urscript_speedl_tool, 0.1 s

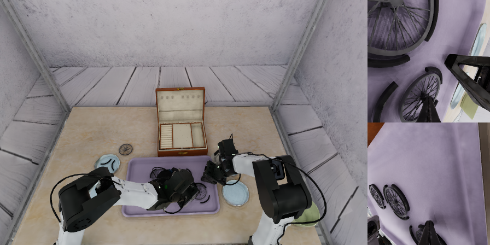R 92 850 428, -56 82 13, 79 58 -22, 0. L 64 847 371, 62 69 37, 59 -72 35, 0. Camera 869, 1 75 66, 100 -1 0

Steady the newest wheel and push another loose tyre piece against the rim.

speedl(in_tool([-0.021, -0.019, -0.054, 0.01, 0.00, 0.05]), a=5) # right
rq_move(255) # right
speedl(in_tool([0.000, 0.000, 0.000, 0.00, 0.00, 0.00]), a=5) # left
rq_move(255) # left
